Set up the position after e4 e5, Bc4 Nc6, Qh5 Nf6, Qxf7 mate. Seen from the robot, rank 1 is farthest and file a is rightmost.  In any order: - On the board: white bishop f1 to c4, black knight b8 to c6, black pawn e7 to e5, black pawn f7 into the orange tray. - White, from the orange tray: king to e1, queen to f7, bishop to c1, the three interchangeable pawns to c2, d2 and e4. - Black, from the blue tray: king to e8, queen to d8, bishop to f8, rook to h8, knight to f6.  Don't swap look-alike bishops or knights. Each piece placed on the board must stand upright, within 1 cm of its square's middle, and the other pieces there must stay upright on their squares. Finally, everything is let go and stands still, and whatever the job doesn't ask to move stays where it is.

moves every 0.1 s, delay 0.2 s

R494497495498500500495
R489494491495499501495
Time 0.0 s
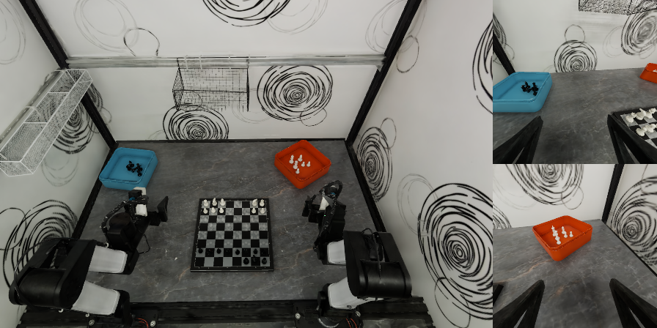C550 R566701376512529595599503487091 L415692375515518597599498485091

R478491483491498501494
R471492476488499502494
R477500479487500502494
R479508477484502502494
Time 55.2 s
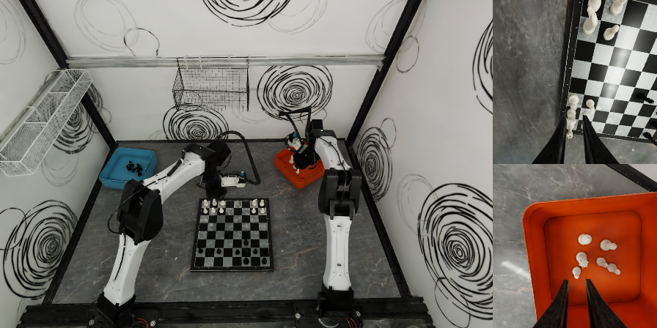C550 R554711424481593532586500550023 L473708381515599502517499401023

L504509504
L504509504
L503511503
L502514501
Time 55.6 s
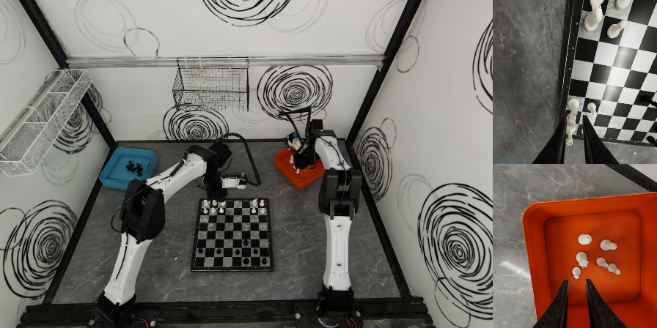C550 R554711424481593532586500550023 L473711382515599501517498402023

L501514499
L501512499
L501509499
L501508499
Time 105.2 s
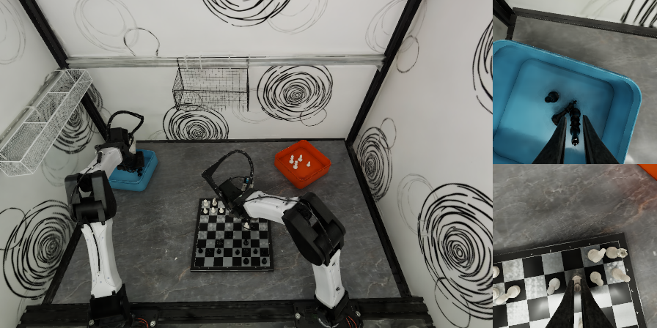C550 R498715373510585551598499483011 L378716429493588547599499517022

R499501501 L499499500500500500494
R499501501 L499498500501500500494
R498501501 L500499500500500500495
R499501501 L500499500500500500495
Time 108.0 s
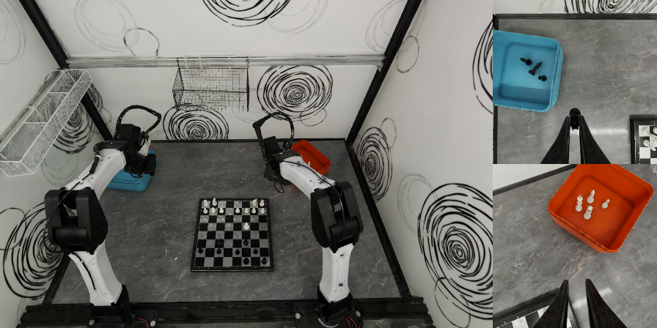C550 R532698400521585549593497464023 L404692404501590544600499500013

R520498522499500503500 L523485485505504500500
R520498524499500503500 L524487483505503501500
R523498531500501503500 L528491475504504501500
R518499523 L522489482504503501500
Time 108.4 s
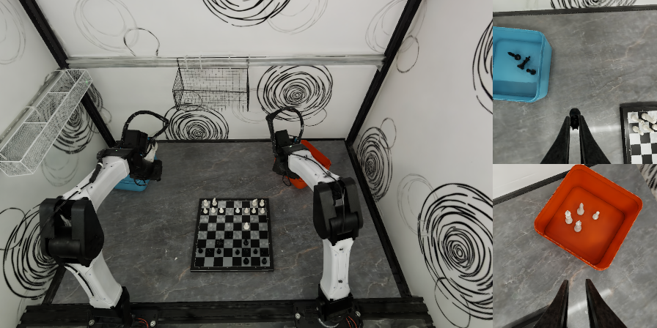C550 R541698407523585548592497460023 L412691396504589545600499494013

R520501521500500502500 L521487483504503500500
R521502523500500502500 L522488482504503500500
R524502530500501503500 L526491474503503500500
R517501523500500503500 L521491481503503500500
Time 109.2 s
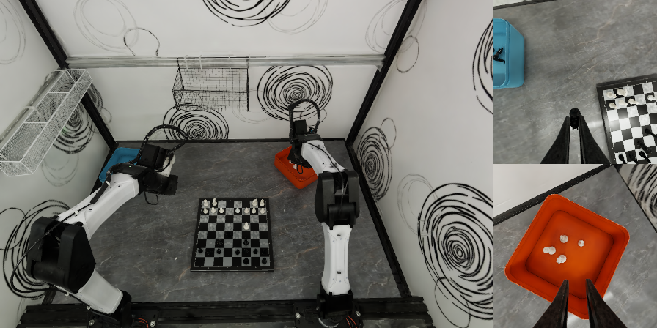C550 R558701421527585546588497453023 L429690381509589545599499483013

R515508515 L520493480502502500500
R512509513500499503500 L521494478502502500500
R513510518501499503500 L525495473502502500500
R507508515501499503500 L519494479
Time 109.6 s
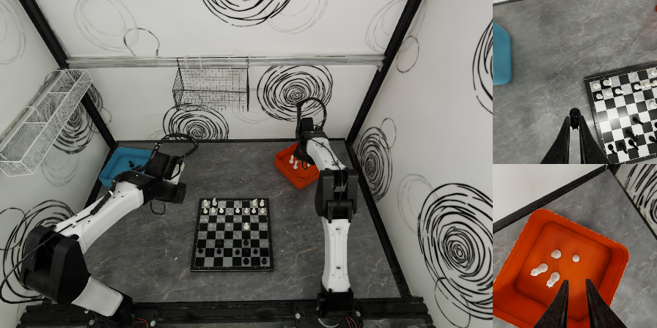C550 R565705428529585544586497450023 L438690374511589545597499478013

R505508511501499503500 L518494480502501500500
R502506508501498503500 L519495478501501501500
R500506509502498503500 L524497472501503501500
R499505509502498503500 L518497478
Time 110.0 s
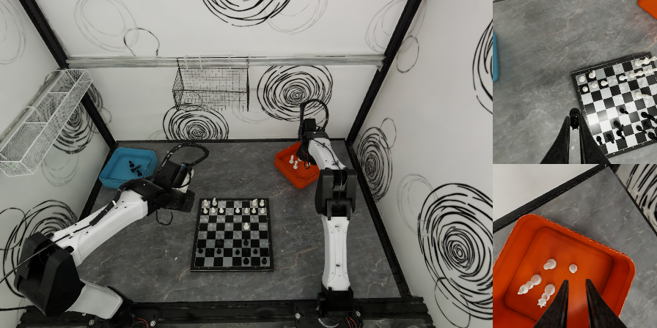C550 R568709430529585543586497448023 L447689366514588545596498473013

R499502509502498503500 L515497478500501501500
R499499509503498503500 L516498476500501502500
R498496509503498503500 L522499470500502502500
R498495509504498503500 L515499476
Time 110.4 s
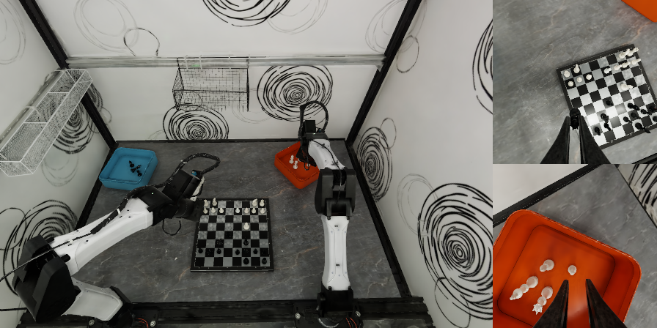C550 R568711430529586542586496448023 L456689359518587545594498467013

R498495509504498503500 L513500478500500502500
R498495509503498503500 L514501477500500502500
R498496508503498503500 L521503471500502502500
R498496508503498503500 L515503478
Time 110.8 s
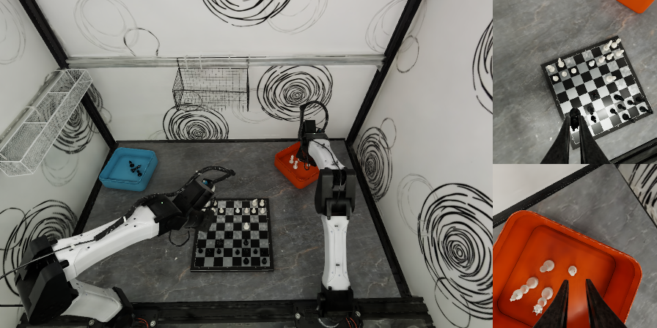C550 R568711431529586542586496448023 L464689351520587544593498462013

R498496507503498503500 L513507480500500503500
R498496507503498503500 L514510479500500503500
R498496507503498502500 L521514474500502504500
R498496507503498502500 L515513481500501504500
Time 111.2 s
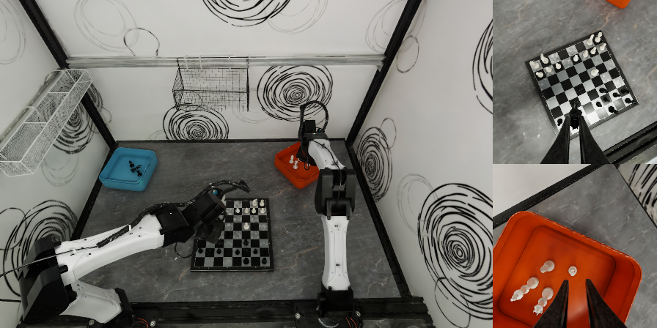C550 R568711431529586542586497448023 L473689343524587543590496458013

R498497507503498503500 L515516484500500503500
R498496507502498503500 L517516485501500502500
R498497506502498503500 L521518483502501502500
R498497506502498503500 L517515486
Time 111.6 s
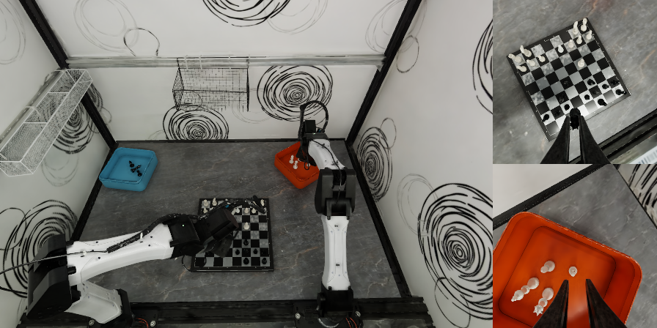C550 R568711431529586543586497448023 L479693334524588541588498453013

R498497506502498502500 L512515491502500501500
R498497506502498503500 L509515496
R498497506502498503500 L508516496
R498497506502498503500 L508516496502500501500
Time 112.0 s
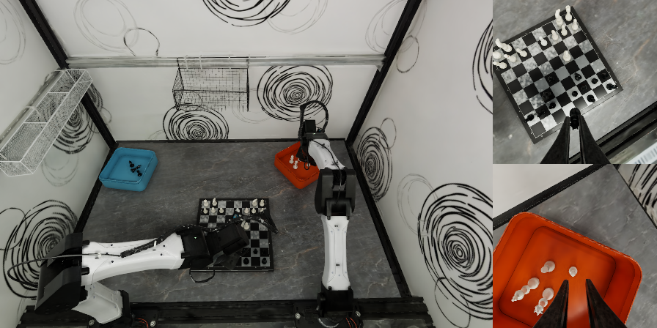C550 R568711431529586543586497448023 L486698328525588540587498450013

R498497506502498503500 L506513497
R498497506502498503500 L504508500
R499497506502498502500 L503508502
R499497505 L501509502
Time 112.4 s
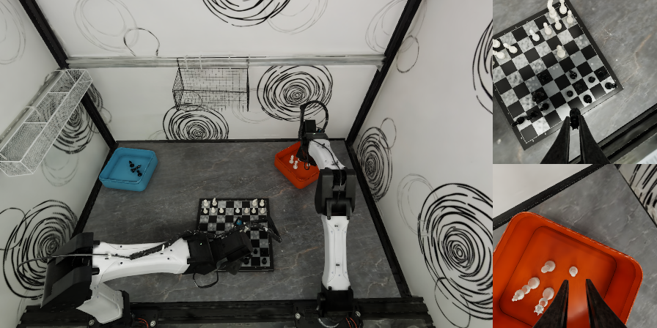C550 R568711431528586543586498449023 L488702326526588539586497449013

R499498504 L500512502502499502500
R499499503 L500513501502499503500
R499499503 L500511501502499503500
R499500502 L500508501
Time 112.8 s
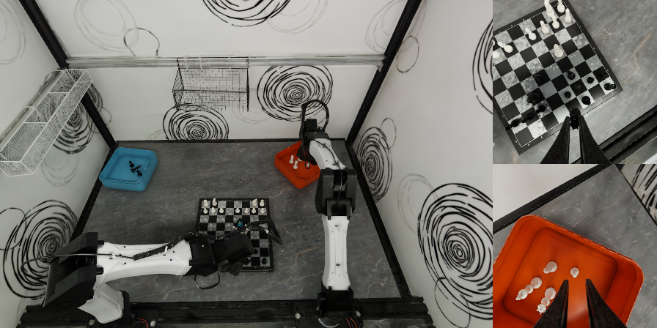C550 R568711432527586544586499450023 L489704326526588540586497449013

R499500502 L498505502
R499500502 L498504503
R499500502 L497504503
R499500502 L497504503
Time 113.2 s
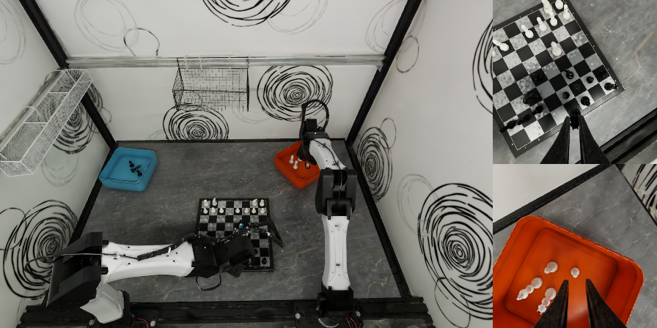C550 R568711432526586544587499450023 L489705326526588540586497449013

R499500502 L497504502
L497504502
L497504502
L497504502
L497504502
L497504502
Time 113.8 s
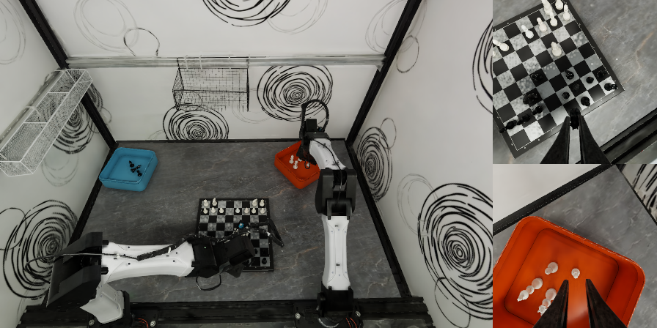C550 R568711432526586545587500450023 L489705326526588540586497449013

L498502502
L498501501
hold
hold
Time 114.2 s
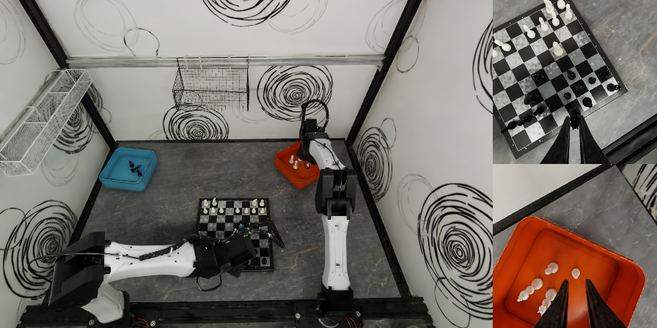C550 R568711432526585545587500450023 L489706326525588541587499450013

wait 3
R500506502 L499505500
R500512503 L500509500
R500515503 L500511500
R500515501 L502509500
R500513500 L503506501
R501513498 L504504501
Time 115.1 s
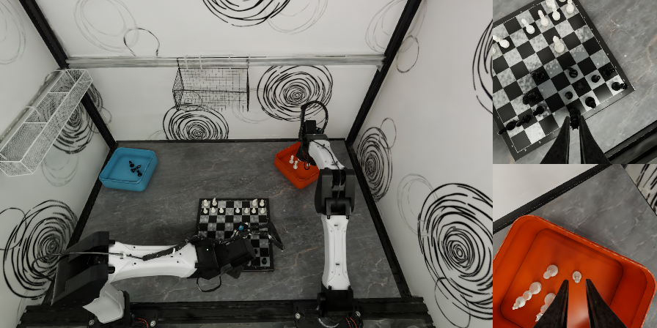C550 R568713433526585545587500450023 L488709326523588541587501450013

R500516496 L504504501
R500518495 L503505501
R500518495 L503505501
R500515496 L503504501
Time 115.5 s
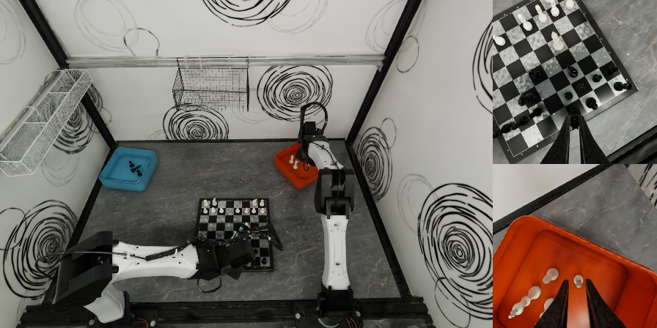C550 R568715434526585546587501450023 L488711326523588541587501450013

R500513496 L503501501
R500510495 L503500501
R500509495 L502500500
R500509494
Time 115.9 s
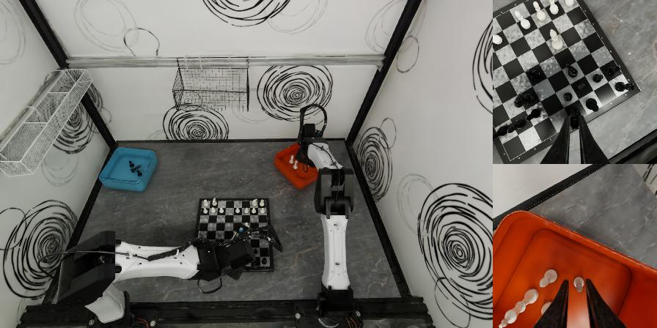C550 R568717435526585547587501450023 L488712326523588541587501450013

R500509494
R500509494
R500509494
R500509494
R500509494
R500509494
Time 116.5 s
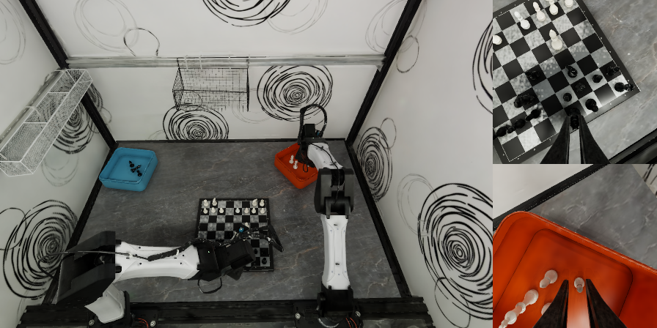C550 R568717435526584547587501450023 L489712326524588542587500450013

R500507495
R500504497
R500502498
R500502498
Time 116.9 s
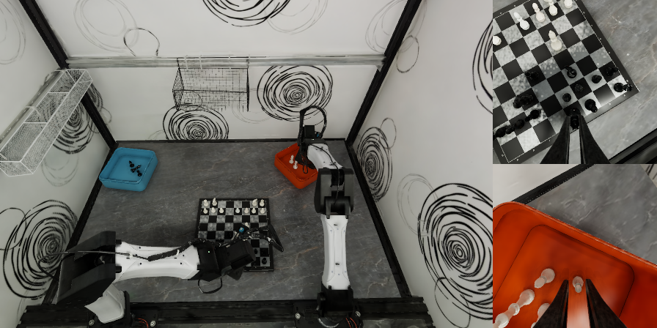C550 R568719434526585545587500450023 L489712326524588542587500450013

R500502498
hold
hold
hold
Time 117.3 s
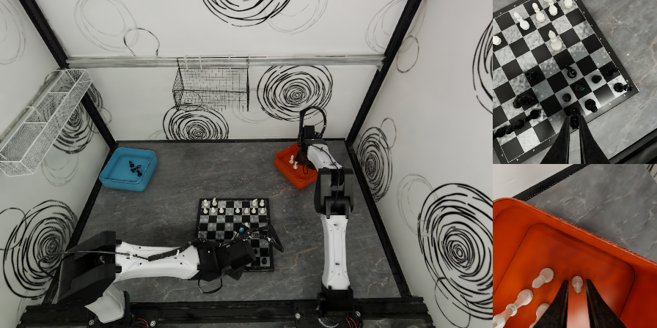C550 R568719433526585545587500450023 L489712326524588542587500450013

R500499500500500500495 L500500500500500500514
R500499500500500500495 L500500500500500500514
R500499500500500500494 L500500500500500500509
R500499500500500500494
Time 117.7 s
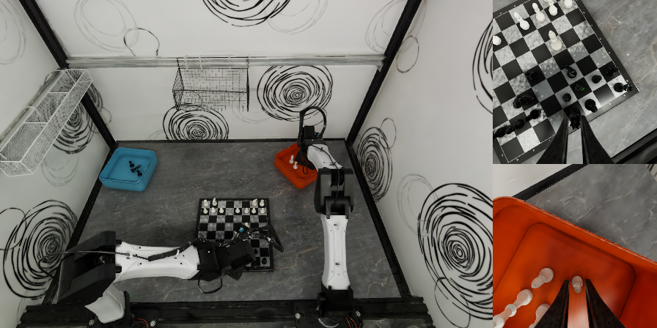C550 R568720433526585545587500450020 L489712326524588542587500450022

R500499500500500500494
R500499500500500500495
R500499500500500500495
R500499500500500500495
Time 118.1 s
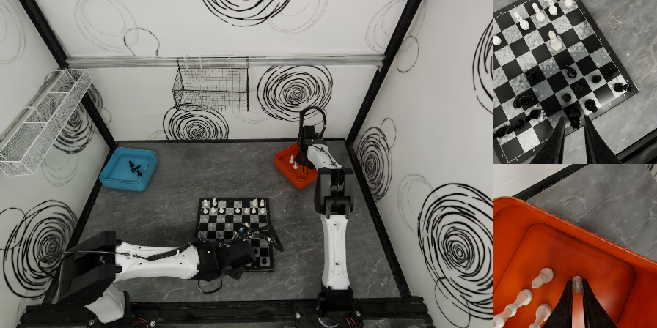C550 R568720433526585545587500450012 L489712326524588542587500450026

R500499500500500500495
R500499500500500500495
R500499500500500500495
R500491500500500500507 L500493500
